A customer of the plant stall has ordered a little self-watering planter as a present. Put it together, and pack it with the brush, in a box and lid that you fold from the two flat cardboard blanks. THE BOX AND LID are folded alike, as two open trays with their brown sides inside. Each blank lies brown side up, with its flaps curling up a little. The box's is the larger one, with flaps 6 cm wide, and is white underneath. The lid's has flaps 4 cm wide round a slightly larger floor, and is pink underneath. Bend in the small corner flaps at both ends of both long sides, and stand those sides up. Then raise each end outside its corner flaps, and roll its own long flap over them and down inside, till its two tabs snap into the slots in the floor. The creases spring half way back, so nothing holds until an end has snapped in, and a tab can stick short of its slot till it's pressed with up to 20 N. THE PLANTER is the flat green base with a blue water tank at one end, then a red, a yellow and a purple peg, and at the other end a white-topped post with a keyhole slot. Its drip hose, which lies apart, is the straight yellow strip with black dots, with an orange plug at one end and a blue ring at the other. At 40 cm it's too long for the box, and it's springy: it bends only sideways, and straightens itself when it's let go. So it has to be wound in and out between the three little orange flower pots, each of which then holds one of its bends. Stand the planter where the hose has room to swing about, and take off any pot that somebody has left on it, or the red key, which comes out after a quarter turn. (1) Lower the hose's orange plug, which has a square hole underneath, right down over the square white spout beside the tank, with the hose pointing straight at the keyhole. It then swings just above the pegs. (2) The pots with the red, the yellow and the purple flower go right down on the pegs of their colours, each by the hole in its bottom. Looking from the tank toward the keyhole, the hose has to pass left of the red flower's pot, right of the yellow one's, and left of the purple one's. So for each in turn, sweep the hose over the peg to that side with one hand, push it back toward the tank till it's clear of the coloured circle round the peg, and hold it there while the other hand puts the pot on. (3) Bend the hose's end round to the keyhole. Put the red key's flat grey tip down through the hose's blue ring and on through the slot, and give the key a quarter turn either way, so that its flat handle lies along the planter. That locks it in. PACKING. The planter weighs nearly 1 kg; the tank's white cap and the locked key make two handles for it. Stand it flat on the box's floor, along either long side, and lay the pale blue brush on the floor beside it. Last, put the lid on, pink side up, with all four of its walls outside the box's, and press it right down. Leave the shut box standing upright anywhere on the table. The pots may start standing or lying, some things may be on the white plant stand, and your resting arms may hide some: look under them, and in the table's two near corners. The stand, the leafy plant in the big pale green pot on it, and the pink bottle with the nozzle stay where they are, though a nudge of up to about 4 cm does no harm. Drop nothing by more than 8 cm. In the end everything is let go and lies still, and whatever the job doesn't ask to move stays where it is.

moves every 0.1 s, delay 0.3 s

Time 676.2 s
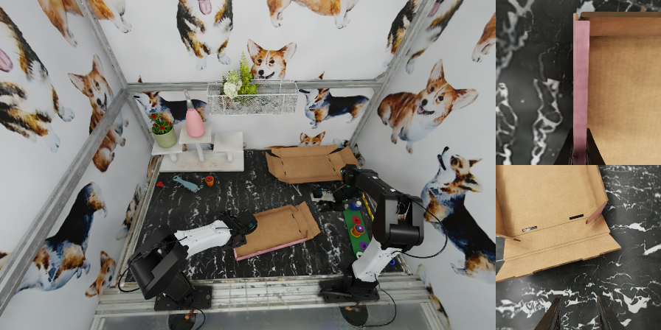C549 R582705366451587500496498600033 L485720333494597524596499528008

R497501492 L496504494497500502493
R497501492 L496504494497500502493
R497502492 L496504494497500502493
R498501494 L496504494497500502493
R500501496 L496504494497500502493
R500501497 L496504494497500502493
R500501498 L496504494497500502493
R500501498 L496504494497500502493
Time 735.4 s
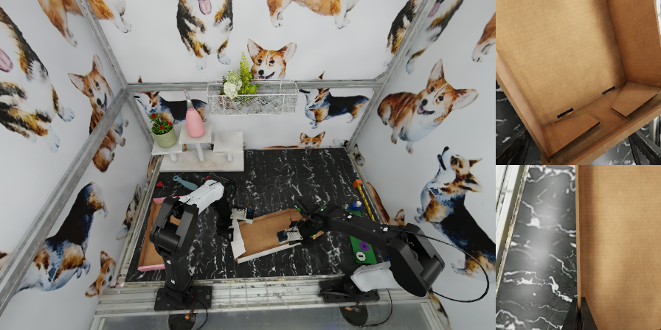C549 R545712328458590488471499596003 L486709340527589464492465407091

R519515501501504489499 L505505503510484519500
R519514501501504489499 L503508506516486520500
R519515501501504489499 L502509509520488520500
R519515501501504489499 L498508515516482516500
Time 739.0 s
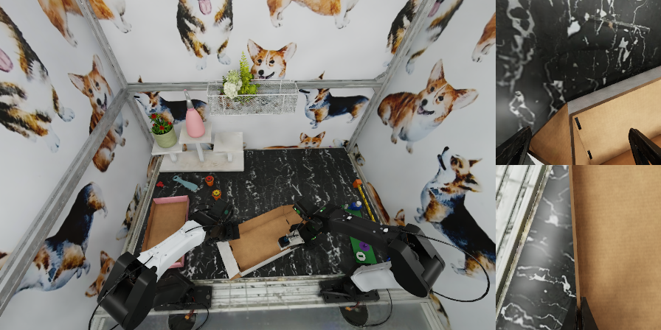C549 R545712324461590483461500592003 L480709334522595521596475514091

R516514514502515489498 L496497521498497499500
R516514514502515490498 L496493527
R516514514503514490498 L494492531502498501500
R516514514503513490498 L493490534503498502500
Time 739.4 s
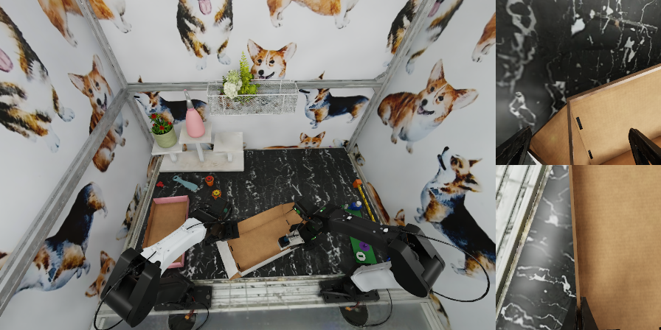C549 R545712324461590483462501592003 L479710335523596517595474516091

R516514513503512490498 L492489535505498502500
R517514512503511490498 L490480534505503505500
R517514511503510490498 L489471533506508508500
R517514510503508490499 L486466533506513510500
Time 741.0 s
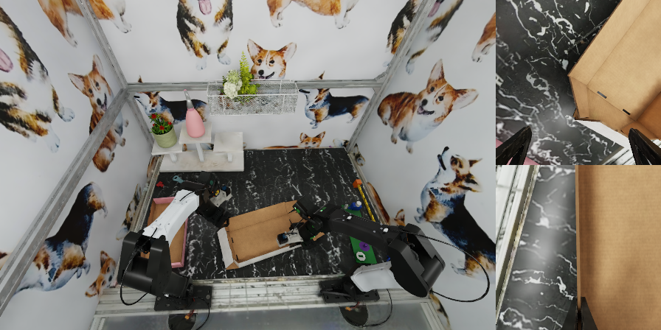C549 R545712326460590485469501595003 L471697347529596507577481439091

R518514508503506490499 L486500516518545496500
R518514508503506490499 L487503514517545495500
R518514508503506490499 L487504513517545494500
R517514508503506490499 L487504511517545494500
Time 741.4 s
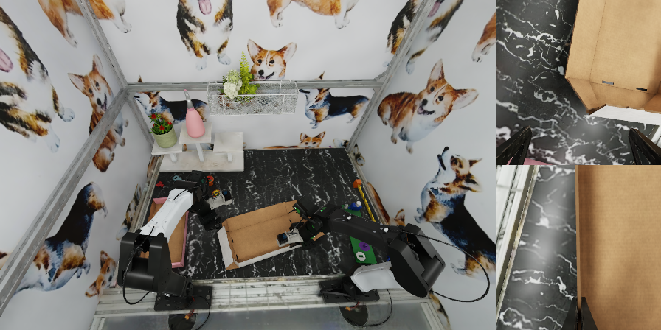C549 R545712326460590485469501595003 L469696347537593505544487411091

R518514508503506490499 L486505509517545493500
R518514508503506490499 L488503510514533496500
R518514508503506490499 L489501511511520499500
R517514508503506490499 L490499512509510502500
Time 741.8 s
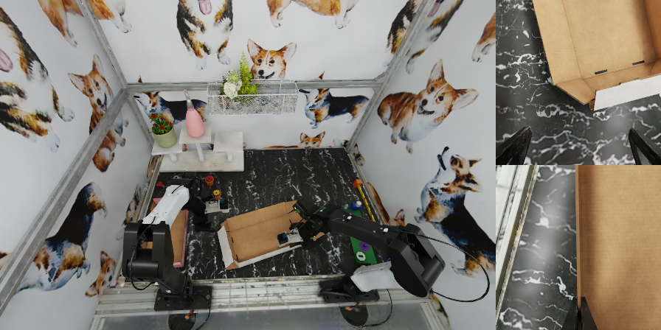C549 R545712326460590485469501595003 L467698346547588496501494400091

R517514508503506490499 L490499514507504503500
R518514508503506490499 L489500515506501504500
R518514508503506490499 L489500515505500504500
R518514508503506490499 L489500515505500504500
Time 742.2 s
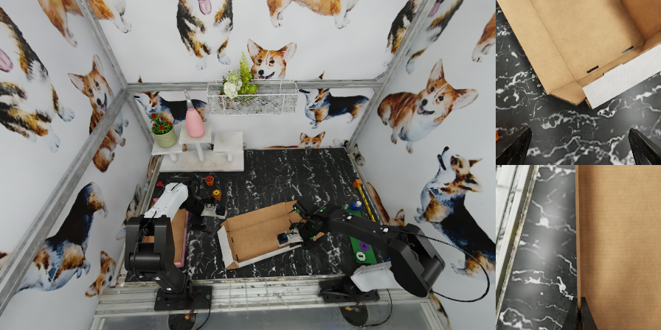C549 R545712326460590485469501595003 L467699345550586491479502402091

R518514508503506490499 L489500515504499504500
R518514508503506490499 L489500515504499504500
R518514508503506490499 L489500514504499504500
R517514508503506490499 L489501514504499504500
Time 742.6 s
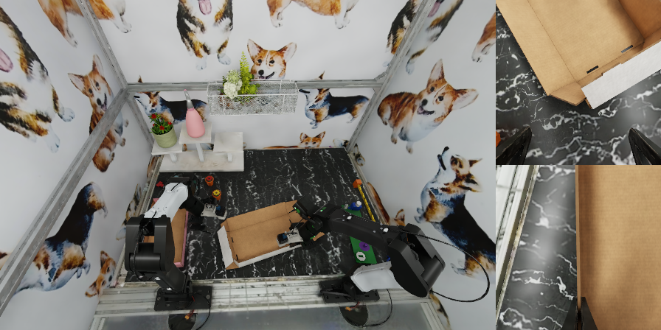C549 R545712326460590485469501595003 L467699345550586491478503403091

R517514508503506490499 L489501514504498504500
R518514508503506490499 L488501514504498505500
R518514508503506490499 L488501514504498505500
R518514508503506490499 L488501514504498505500
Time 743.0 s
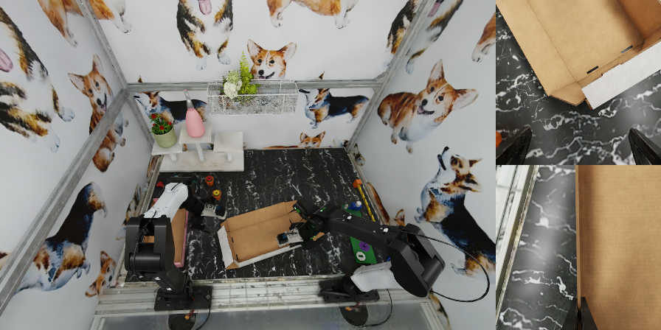C549 R545712326460590485469501595003 L467699345550586491477503403091

R518514508503506490499 L488501514504498505500
R518514508503506490499 L488501514504498505500
R518514508503506490499 L489502513503499505500
R518514508503506490499 L491503510502499504500
R518514508503506490499 L494504506501500503500
R518514508503506490499 L495504504
R518514508503506490499 L496503504
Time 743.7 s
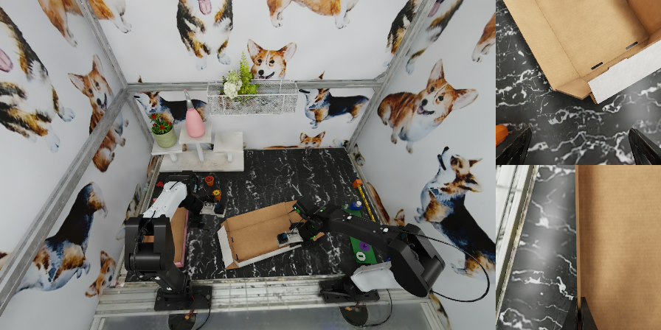C549 R545712326460590485469501595003 L466698348549587493479504402091

R518514508503506490499 L496503504
R518514508503506490499 L496503504
R518514508503506490499 L496503504
R518514508503506490499 L503498506501492509500
R518514508503506490499 L510493507500484516500
R518514508503506490499 L517488507500477521500
R518514508503506490499 L519482508501472524500
R518514508503506490499 L518483509501470523500
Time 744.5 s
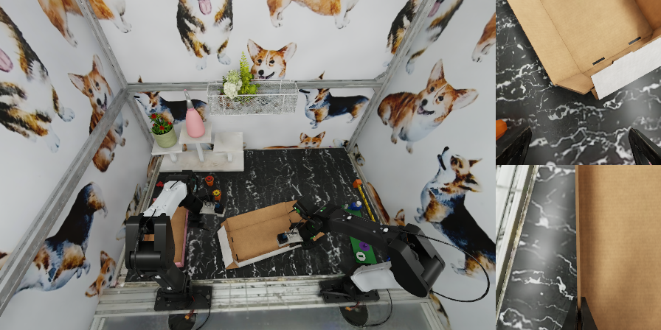C549 R545712326460590486469501595003 L465699348545589493481502402091

R518514508503506490499 L519487509500469523500
R518514508503506490499 L521493505498471521500
R518514508503506490499 L523499503497473520500
R518514508503506490499 L521508501496475519500
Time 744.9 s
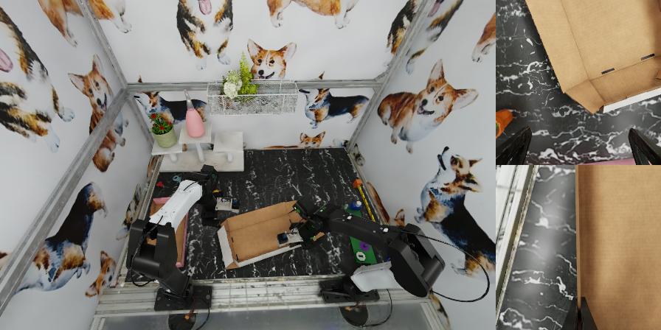C549 R545712326460590486469501595003 L474694350526596500499500400091

R518514508503506490499 L519512500497477517500
R518514508503506490499 L509521500499483512500
R518514508503506490499 L501528500500488508500
R518514508503505490499 L496533502502492505500
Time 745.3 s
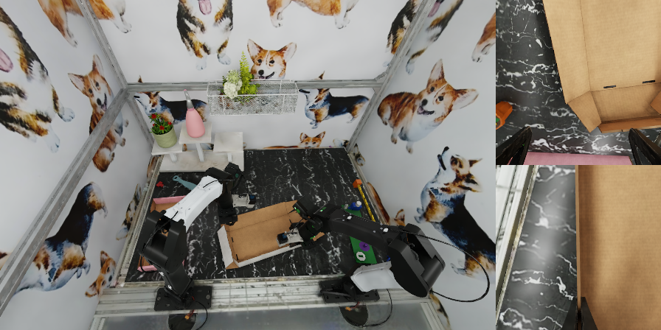C549 R545712326460590486469501595003 L484694352509600500519498402091

R518514508503505490499 L497538502502495503500
R518514508503506490499 L493533502502497502500
R518514508503506490499 L488525501503498500500
R518514508503505490499 L482513500504498500500
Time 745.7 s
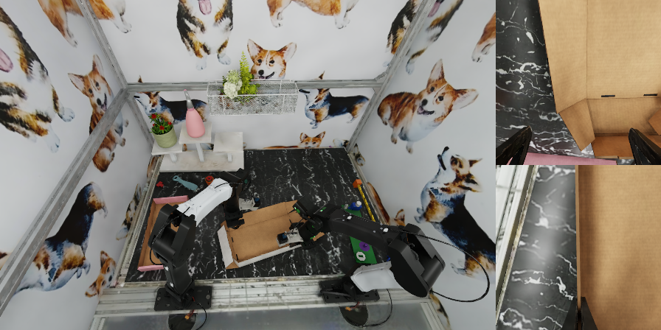C549 R545712326460590486469501595003 L486702350501600497529497404091

R518514508503505490499 L478506499504499500500
R518514508503505490499 L479497499505500499500
R518514508503505490499 L479494498505501499500
R518514508503505490499 L477495496504501500500
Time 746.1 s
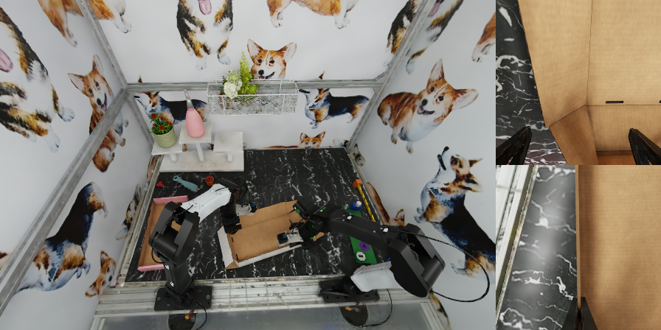C549 R545712326460590486469501595003 L481711349499600495532496405091

R518514508503505490499 L476497495503502500500
R518514508503505490499 L476498494503502500500
R518514508503505490499 L476498494503502500500
R518514508503505490499 L476498493503502500500
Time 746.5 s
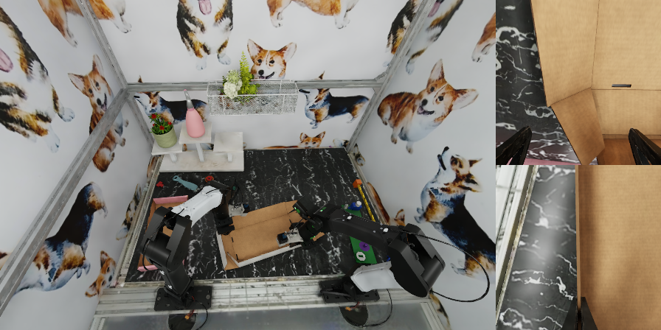C549 R545712326460590486469501595003 L474710347500600497533497406091

R518514508503505490499 L476498493503502501500
R518514508503505490499 L482499495503502501500
R518514508503505490499 L488499496503502501500
R518514508503505490499 L494491498503504499500
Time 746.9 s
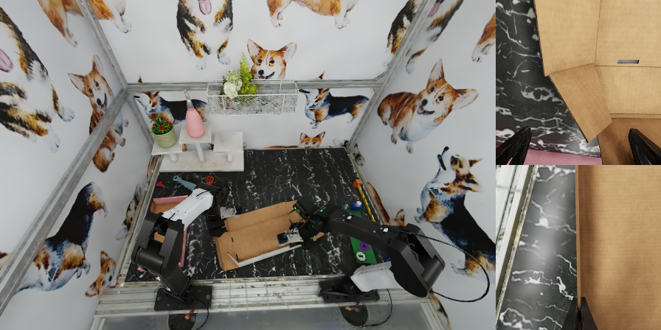C549 R545712326460590486469501595003 L467710345501600497533497406091

R518514508503505490499 L496482499503505497500
R518514508503505490499 L498471499504507495500
R518514508503505490499 L500463499504508493500
R518514508503505490499 L497467499504513488500
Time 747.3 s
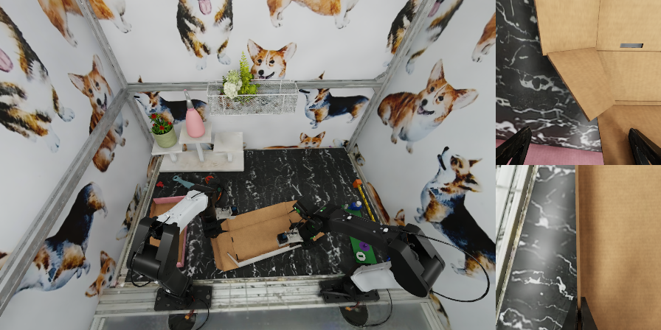C549 R545712326460590486469501595003 L463709344501600498532498405091

R518514508503505490499 L492475496504517483500
R518514508503505490499 L486487493503522479500
R518514508503505490499 L486494492504526475500
R518514508503505490499 L487500490505530473500
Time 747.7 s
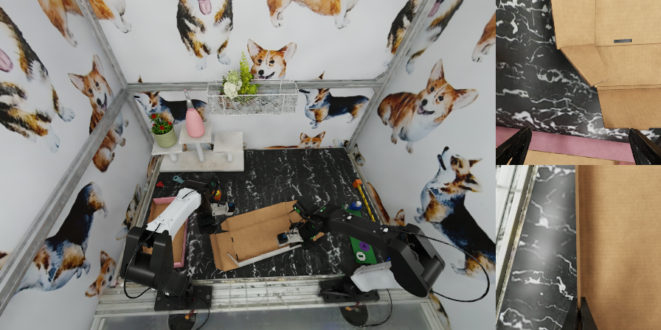C549 R545712326460590486469501595003 L461700346508600503525500403091

R518514508503505490499 L489502488506532472500
R518514508503505490499 L499502489505526479500
R518514508503505490499 L508502490503519485500
R518514508503505490499 L513500492502512491500
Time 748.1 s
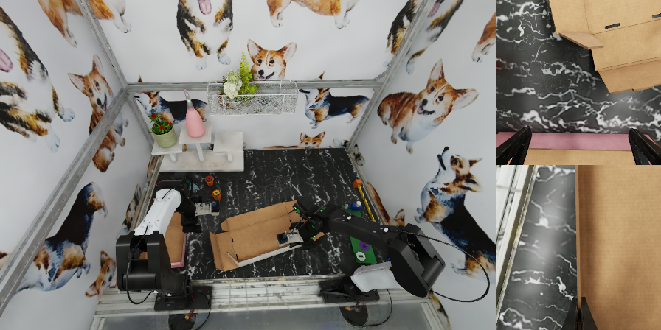C549 R545712326460590486469501595003 L452698345529596504508502400091

R518514508503505490499 L511500492500507494500
R518514508503505490499 L509501492498504495500
R518514508503505490499 L508501492498502496500
R518514508503505490499 L507502492497502496500
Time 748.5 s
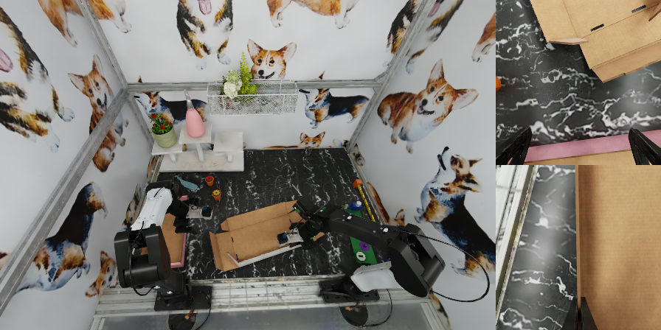C549 R545712326460590486469501595003 L451698345540591503492507401091

R518514508503505490499 L507502492497501497500
R518514508503505490499 L507502492497501497500
R518514508503505490499 L507502493497501497500
R518514508503505490499 L507502493497501497500
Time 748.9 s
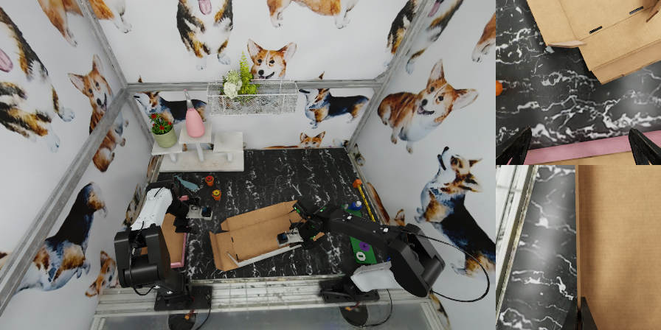C549 R545712326460590486469501595003 L451698345542591503490507401091

R518514508503505490499 L507502493497501497500
R518514508503505490499 L507501493497501497500
R518514508503505490499 L506501493497501497500
R518514508503505490499 L506501493497501497500
R518514508503505490499 L506501493498501497500
R518514508503505490499 L507501493498501497500
R518514508503505490499 L507501493498501497500
R518514508503505490499 L507501494498500497500
R518514508503505490499 L506501494498500497500
R518514508503506490499 L506501493498500497500
R518514508503505490499 L507501493498500497500
R518514508503505490499 L507501493498501497500
R518514508503505490499 L507501493498501497500
R518514508503505490499 L506501493498500497500
R518514508503505490499 L509514494498501496500
R518514508503505490499 L512527494497502494500
R518514508503505490499 L514538496497502492500
R518514508503505490499 L514542500499502492500
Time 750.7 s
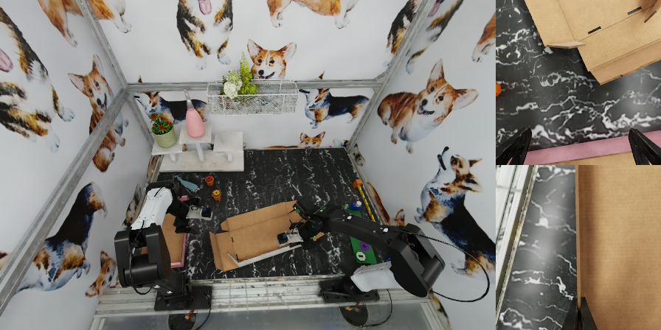C549 R545712326460590486469501595003 L451698344542591502489507401091

R517514508503505490499 L515541503501503492500
R518514508503505490499 L515539505503503491500
R518514508503505490499 L521531508503504492500
R518514508503505490499 L526524509504504493500
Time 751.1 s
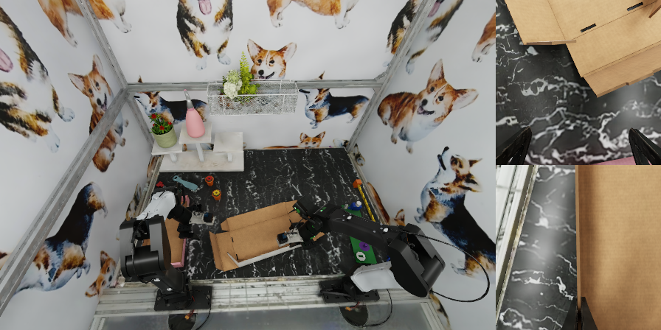C549 R545712326460590486469501595003 L453710342546588496489502401091

R518514508503505490499 L532512511505505495500
R518514508503505490499 L533506509504504496500
R518514508503505490499 L532502508501504496500
R518514508503505490499 L530500508500505496500
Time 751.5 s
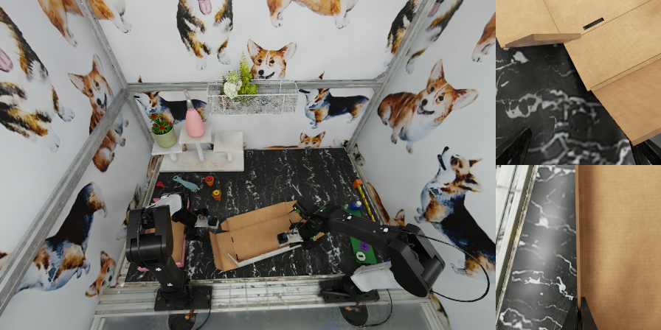C549 R545712326460590486469501595003 L458719345550586495484504401091

R518514508503505490499 L524497509498509497500
R518514508503505490499 L521493510498513498500
R518514508503505490499 L518492506497516500500
R517514507503504490499 L517493500496519502500
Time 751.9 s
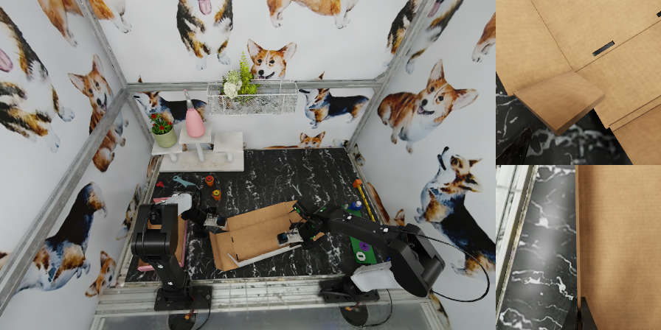C549 R545712326460590486469502595003 L467721347551586493476507403091

R517514506504503490499 L517495491496517502500
R517514506504502490499 L516496485496513501500
R517514506504502490499 L516496479498508498500
R517514506504502490499 L516496474499504496500
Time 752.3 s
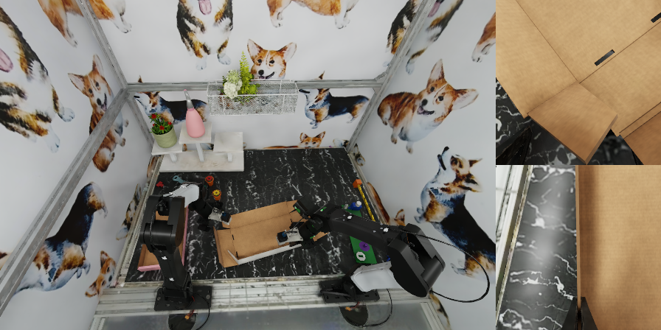C549 R545712326460590487472502596003 L471719352546587485461505408091

R517514506504502490499 L516493470502502493500
R517514506504502490499 L517491467504502491500
R517514506504502490499 L518492463501502491500
R517514506503502490499 L519494463498502492500
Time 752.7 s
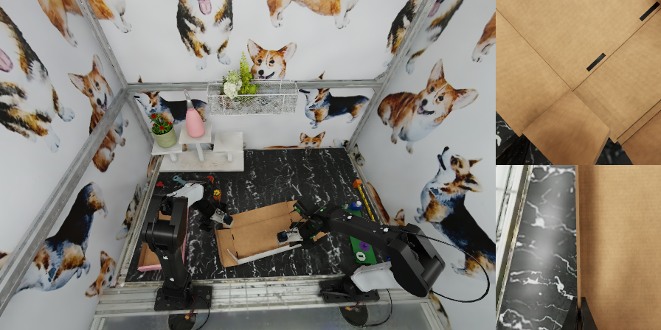C549 R545712326460590486472502596003 L472719350543589484454506412091

R517514506503502490499 L519497463495502493500
R517514506504502490499 L518498463494501494500
R516514506504502490499 L516498467494500495500
R516514506504502491499 L513498472494499495500
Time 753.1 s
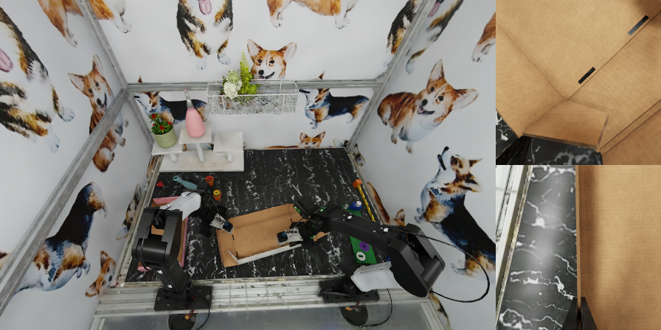C549 R545712326460590486472502596003 L474716345546589492453516413091

R517514506504502490499 L512495479492496499500
R517514506503502490499 L512493481490492502500
R517514505503502490499 L513492481489488504500
R517514506504502490499 L514491481488484506500
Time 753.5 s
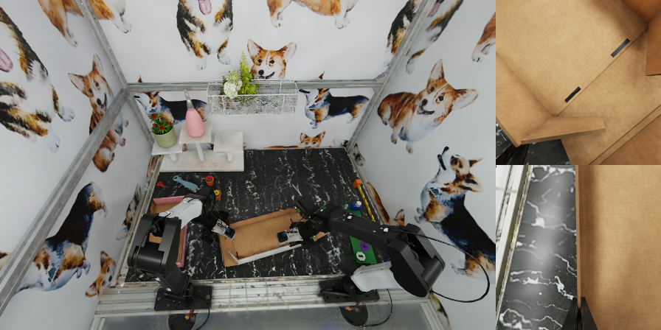C549 R545712326460590486472502596003 L477716340547588491453516413091

R516514506504502491499 L514491482488481506500
R516514506504502491499 L515492483488479506500
R517514506504502490499 L515492483488479508500
R517514505503502490499 L515492484489480509500
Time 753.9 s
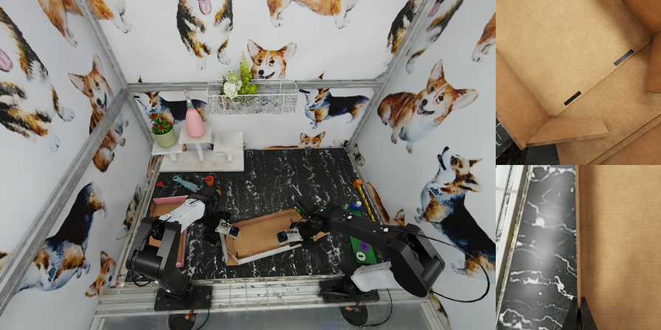C549 R545712326460590486472502596003 L478715338541591492463509408091

R517514505503502490499 L514492486489481511500
R517514505503502490499 L514492486489482512500
R516514506504502490499 L511494487491487508500
R516514506504502491499 L508497487492491503500
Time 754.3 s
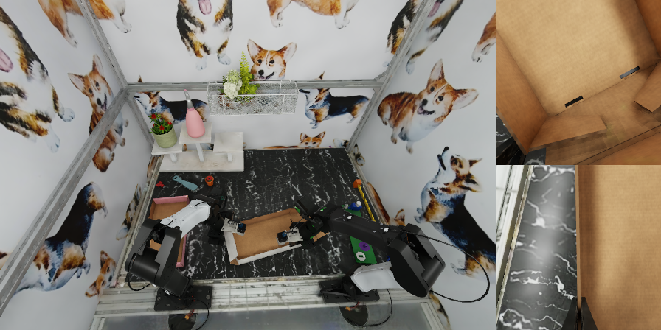C549 R545712326460591486472502596003 L481714338532595494481500402091

R516514506504502491499 L505499487493495500500
R517514506504502490499 L505500487494497499500
R517514505503502490499 L505499488494498499500
R517514505503502490499 L505500488495499499500
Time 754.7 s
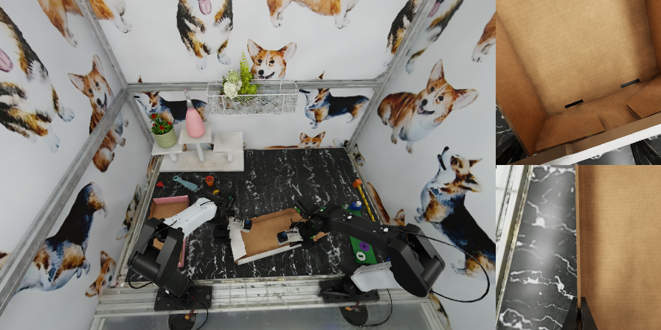C549 R545712326460591486472502596003 L483712338524597494493495400091

R517514506503503490499 L504500488495499499500
R516514506504502490499 L504500488495500499500
R516514506504502490499 L504500488495500499500
R516514506504503490499 L504500488495500499500
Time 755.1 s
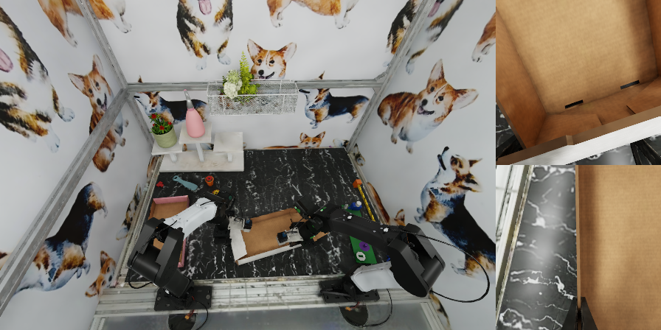C549 R545712326460591486472502596003 L483712337524597493494495400091

R517514506504503490499 L504500488495500499500
R517514506503503490499 L504500488495500499500
R517514506503503490499 L504500488495500499500
R517514506503503490499 L504500488495500499500
R517514506504503490499 L504499489495500499500
R517514506504503490499 L503500491496500498500
R517514506504503490499 L503500493497501498500
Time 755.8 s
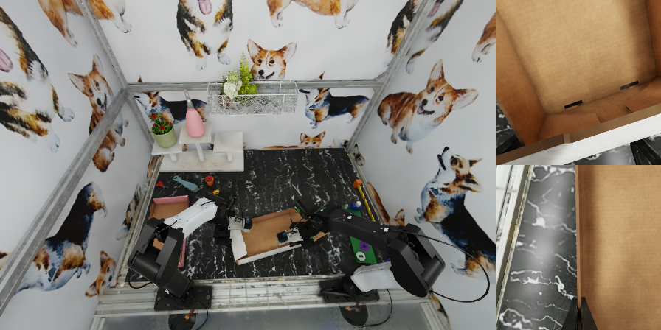C549 R545712326460591486472502596003 L483712337524597493495494400091

R517514506503503490499 L503500493497501498500
R517514506503503490499 L502500493497501498500
R517514506503503490499 L503499493497501498500
R517514506504503490499 L503500493497501498500
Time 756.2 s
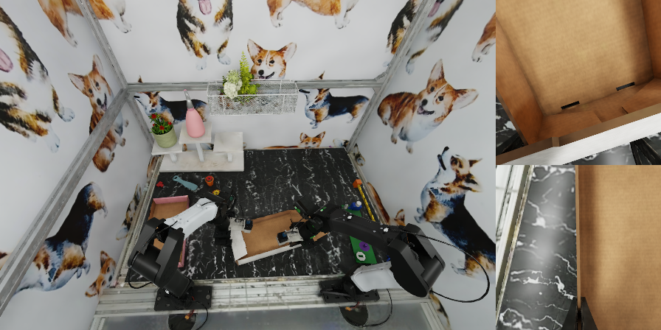C549 R545712326460591486472502596003 L483712336524597492495493400091

R517514506504503490499 L503500493497501498500
R517514506503503490499 L503500493497501498500
R517514506503503490499 L503499493497501498500
R517514506503503490499 L503499493497501498500
R516514506504503490499 L503498496493501499500
R516514506504503490499 L504496499488501500500
R517514506503503490499 L505494501485501500500
R517514506503503490499 L506493503484501499500
R517514506503503490499 L505492502485500499500
R516514506504503490499 L505491502486498499500
R516514506504503490499 L505491501487497499500
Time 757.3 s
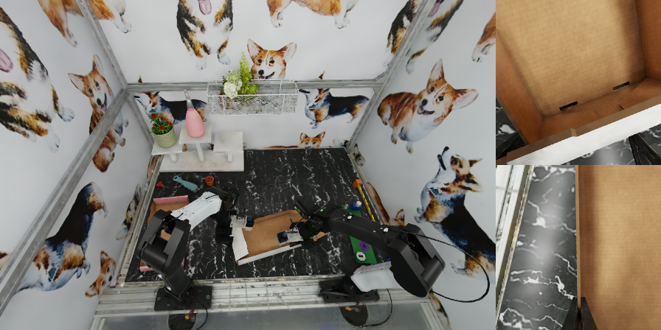C549 R545712326460591486472502596003 L484711337521596481496482402091

R517514506504503490499 L506491500487495499500
R517514507503503490499 L507493500492491499500
R517514506503503490499 L508495499496488500500
R517514506503503490499 L509497498500486500500
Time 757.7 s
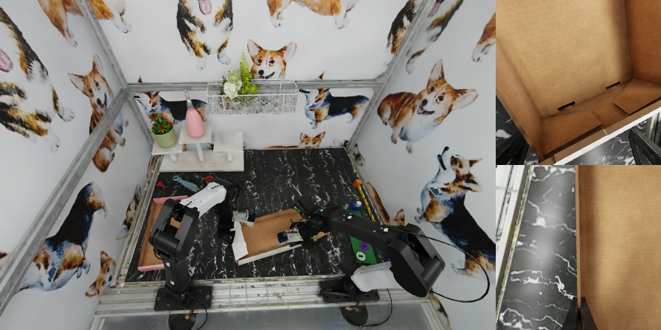C549 R545712326460591486472502596003 L485710338520593468498468405091

R517514506503503490499 L510498499502485500500
R517514506504503490499 L511500499505486501500
R516514506504503490499 L512502500508487502500
R516514506504503490499 L512504501510488502500
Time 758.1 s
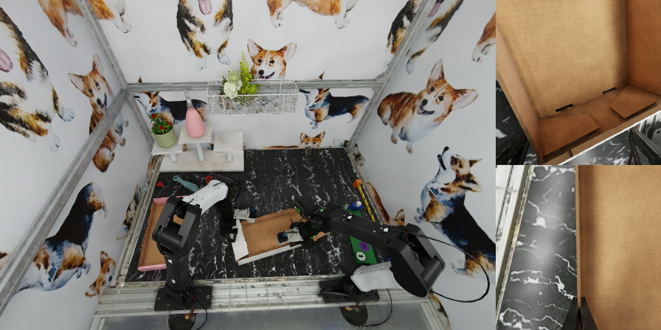C549 R545712326460591486472502596003 L487709338521592466509463407091

R517514506503503490499 L512506503512488503500
R517514506503503490499 L509505506510491501500
R517514506503503490499 L507503507508494500500
R517514506503503490499 L505503508506497499500
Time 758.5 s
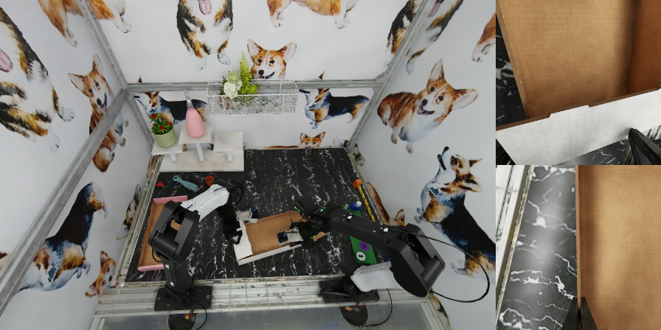C549 R545712326460591486471502596003 L489710337521594473522468408091

R517514506503503490499 L504503507506499499500
R516514506503503490499 L503502507506500498500
R516514506504503491499 L503502507506501498500
R516514506504503490499 L503502507505501498500
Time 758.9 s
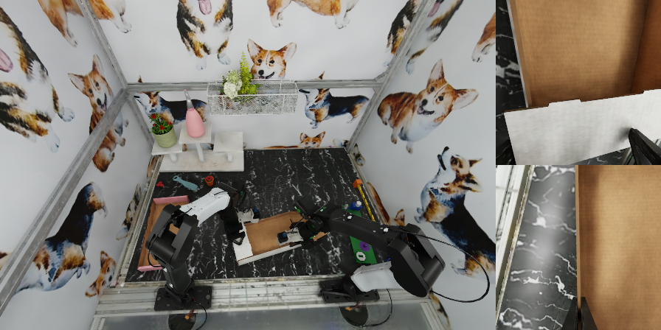C549 R545712326460591486471502596003 L490710336521595477528472408091

R517514506503503490499 L503502507505501498500
R517514506503503490499 L503502507505501498500
R517514506503503490499 L503502507505501498500
R516514506503503490499 L503502507505501498500
R516514506504503490499 L503502507505501498500
R516514506504503490499 L503502506505501498500
R517514507503503490499 L502502506505501499500
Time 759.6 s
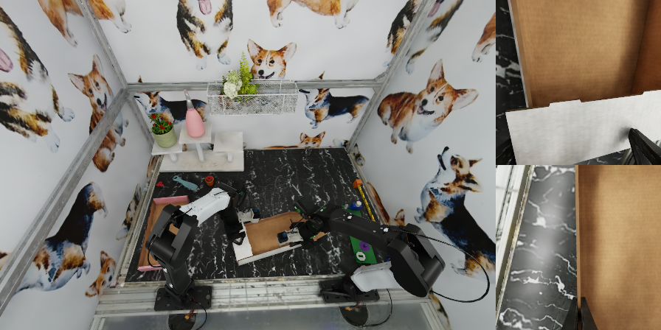C549 R545712326460591486471502596003 L491710337521595477529472408091

R517514507503504490499 L502502506504501499500
R517514506503503490499 L501502506503501500500
R516514506503503490499 L501502505503501500500
R516514506503503490499 L497501510504497500500
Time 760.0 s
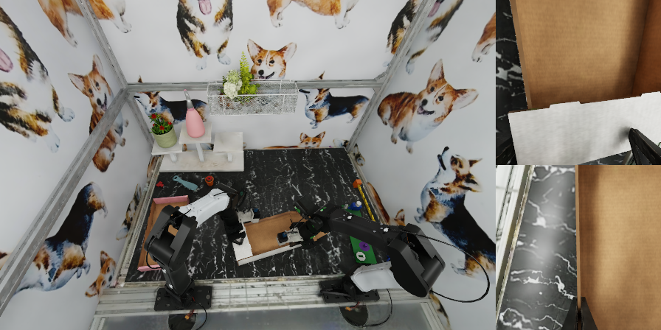C549 R545712326460591486471502596003 L491710337522595479528473408091

R516514506504503490499 L495500515505492499500
R516514506504503490499 L491499519506488499500
R517514507503503490499 L488499522507486499500
R517514507503504490499 L486499523506481501500
R517514507503504490499 L485500521505478503500
R516514506503503490499 L483500517503476504500
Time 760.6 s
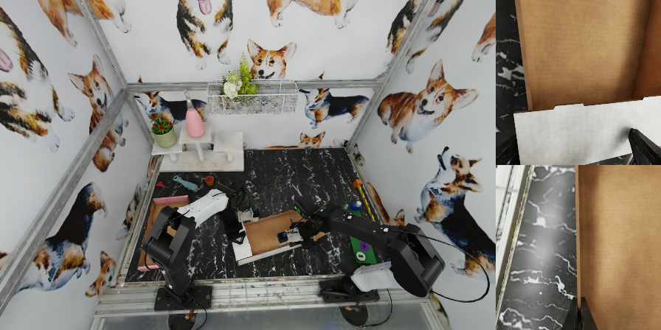C549 R545712326460591486471502596003 L491710338525595481532474409091

R516514506503503490499 L482499515502474504500
R516514506503503490499 L482499515502473505500
R516514506503503490499 L483499514502473505500
R516514506503503490499 L484500511501473505500
